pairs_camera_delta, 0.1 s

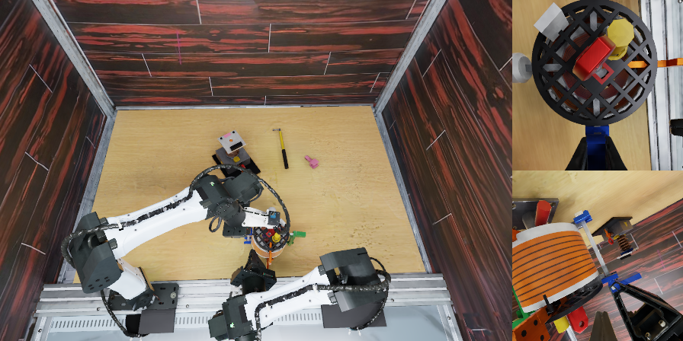R -9 228 773, -4 -56 83, -87 -39 -30, 0. L -25 167 808, 31 52 80, -10 85 -51, 17. Camera 936, 1 -50 -86

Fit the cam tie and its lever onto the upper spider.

R: position x=+0 y=+0 z=+0 rotation rx=+0.0 ry=+0.1 rz=+0.1 | L: position x=-1 y=+1 z=+1 rotation rx=+0.4 ry=-3.5 rz=+2.0 grip=-17
